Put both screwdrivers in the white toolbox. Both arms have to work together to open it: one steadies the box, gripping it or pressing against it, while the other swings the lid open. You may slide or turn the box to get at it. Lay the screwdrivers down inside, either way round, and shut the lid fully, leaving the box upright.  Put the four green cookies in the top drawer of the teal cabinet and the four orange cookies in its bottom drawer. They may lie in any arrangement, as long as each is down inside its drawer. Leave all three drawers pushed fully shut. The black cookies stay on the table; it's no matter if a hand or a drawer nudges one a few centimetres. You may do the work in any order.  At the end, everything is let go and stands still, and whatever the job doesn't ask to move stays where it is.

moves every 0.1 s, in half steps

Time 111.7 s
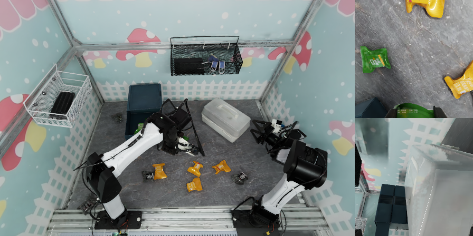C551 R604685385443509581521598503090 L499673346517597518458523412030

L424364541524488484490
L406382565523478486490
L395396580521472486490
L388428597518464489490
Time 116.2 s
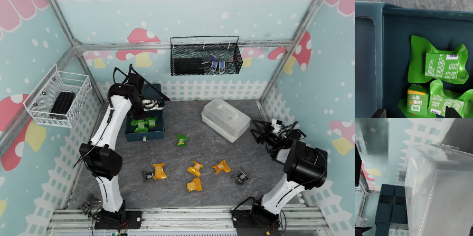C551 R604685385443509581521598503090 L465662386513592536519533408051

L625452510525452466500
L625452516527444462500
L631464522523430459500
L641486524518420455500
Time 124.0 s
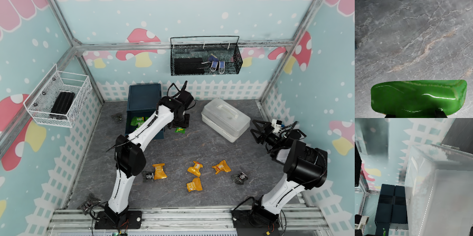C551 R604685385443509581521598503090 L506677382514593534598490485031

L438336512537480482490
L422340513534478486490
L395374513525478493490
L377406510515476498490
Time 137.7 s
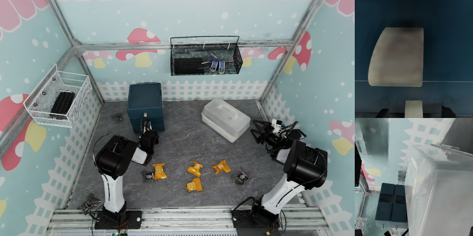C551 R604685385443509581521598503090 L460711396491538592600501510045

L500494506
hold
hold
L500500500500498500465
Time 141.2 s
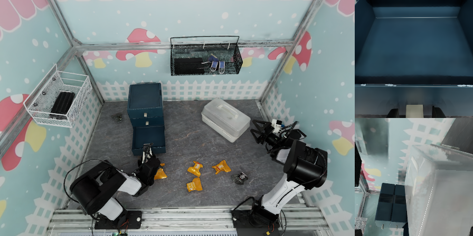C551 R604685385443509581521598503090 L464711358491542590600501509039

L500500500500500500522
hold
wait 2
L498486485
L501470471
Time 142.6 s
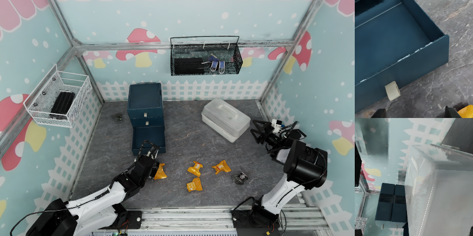C551 R604685385443509581521598503090 L470702346519560578588526459051

L537516449451604568500
L536516444451608568500
L532520439449610568500
L525520434450610566500
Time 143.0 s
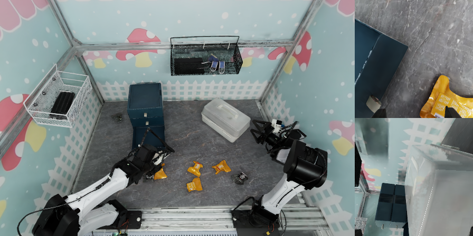C551 R604685385443509581521598503090 L476701342527581551547535419051

L521514433450608564500
L517510432450606564500
L515506431451602562500
L514504429452598560500
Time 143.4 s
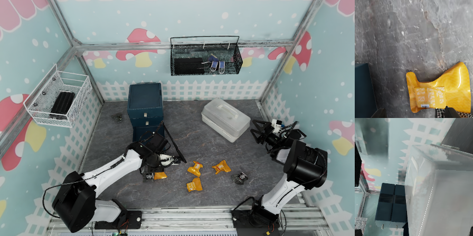C551 R604685385443509581521598503090 L482701337517596521492523403051

L504502434457584551500
L496500440461570544500
L483500453471544531500
L479498466481526521500
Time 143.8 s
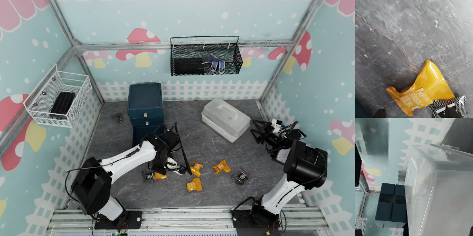C551 R604685385443509581521598503090 L485701332504600504460506409051

L478500476487514515500
L484498484491508510500
L489498488491504508500
L493498489492504506500
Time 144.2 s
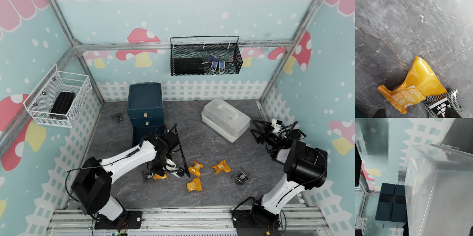C551 R604685385443509581521598503090 L483701330501600502456502410051

L494498492494502506500
L495500494495502503500
L497500495
hold
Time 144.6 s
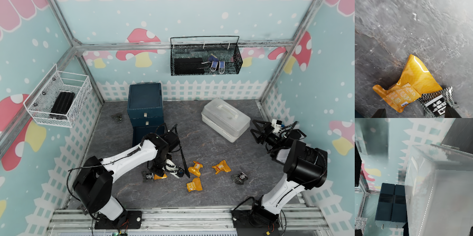C551 R604685385443509581521598503090 L482701329499600499455499411051

hold
hold
hold
L503528499500498500530
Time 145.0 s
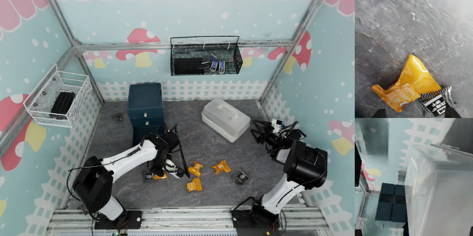C551 R604685385443509581521598503090 L482701329499600499455499411051

L503556499500498500530
L503578497500498500516
L501588496
L508578502
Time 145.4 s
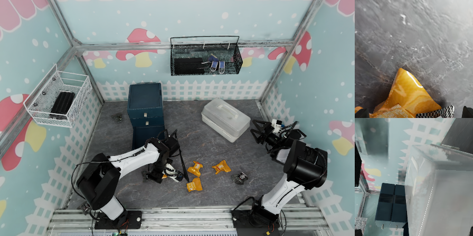C551 R604685385443509581521598503090 L481712327496600497455496411080

L510568507506498494500
L512544508506498494500
L510526507506498495500
L509512505504498495500
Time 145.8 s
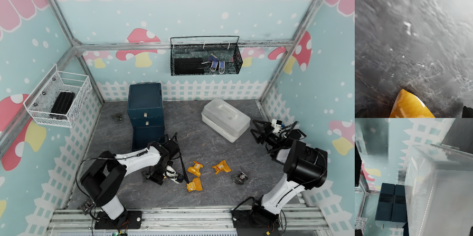C551 R604685385443509581521598503090 L482717328498600499455498411080

L504510501
L501510498
L499510496
L499508496
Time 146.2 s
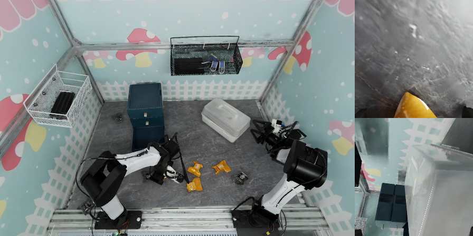C551 R604685385443509581521598503090 L482718329499600500455499411080

L499506496
hold
hold
hold
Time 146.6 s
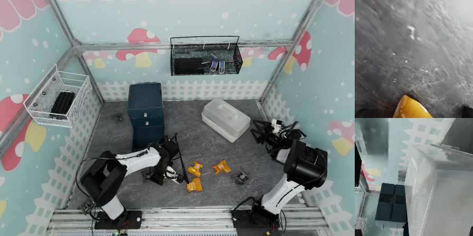C551 R604685385443509581521598503090 L482719328499600499455499411080

hold
hold
L500472500500500500491
L498444499500500500491
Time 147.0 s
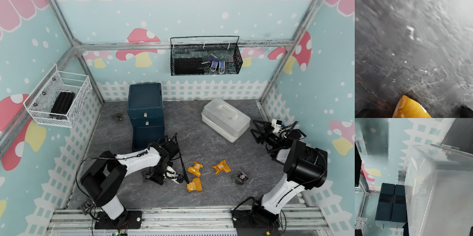C551 R604685385443509581521598503090 L482719328499600499455499410077

L499430502503486499494
L502424507506474495500
L498438508507448492500
L492456506507428492500
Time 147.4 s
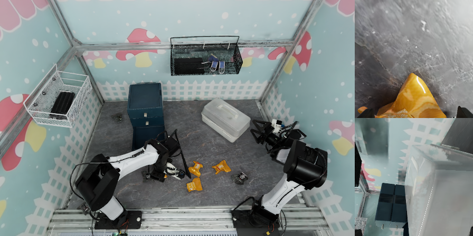C551 R604685385443509581521598503090 L483711329501600501468501405071

L491464510508402488500
L492468512511384485500
L489472513514370483500
L490474518516364482500
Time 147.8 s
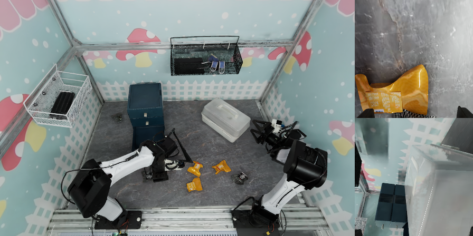C551 R604685385443509581521598503090 L482708328505600505520504402071

L490472524518360483500
L491472529520358483500
L491472529520356483500
L491472529522356484500
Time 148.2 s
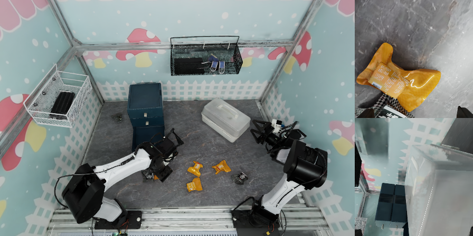C551 R604685385443509581521598503090 L481705329504599513577505436071

L489472528522362484500
L487470529524368484500
L487468529523388488500
L487466529522404490500
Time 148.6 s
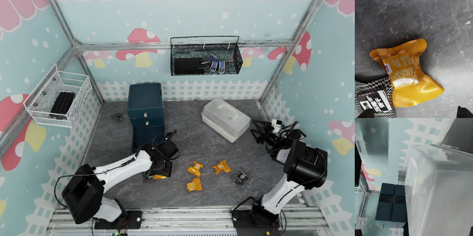C551 R604685385443509581521598503090 L480705331499598519599503490071

L490468526519436493500
L492470525516462497500
L493474521513480500500
L494476519512488502500
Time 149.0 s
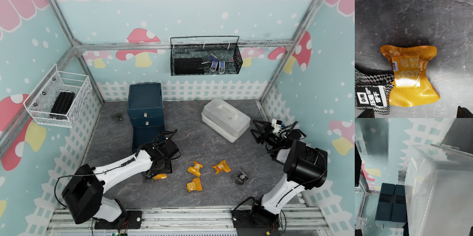C551 R604685385443509581521598503090 L480704331498598521599500510071

L494476519512494502500
L494476519512496502500
L495480515510498501500
L496484511508498500500
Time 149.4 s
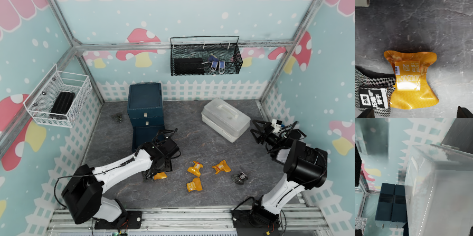C551 R604685385443509581521598503090 L479702333496597525599501513071

L496490507
L499494504
hold
hold
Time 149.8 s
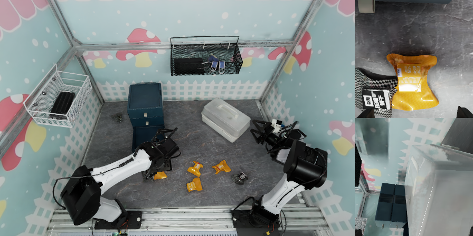C551 R604685385443509581521598503090 L479701334496596527599501513071

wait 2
L496524507508506500500
L491546516518510502500
L486572523522512503500
L488582530524514503500
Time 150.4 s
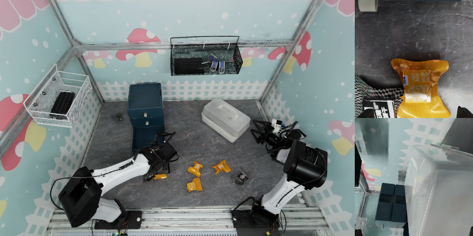C551 R604685385443509581521598503090 L476708334495595532599502510071

L501574536521512500500
L507568538517510499500
L509548530511508499500
L507532519507506498500
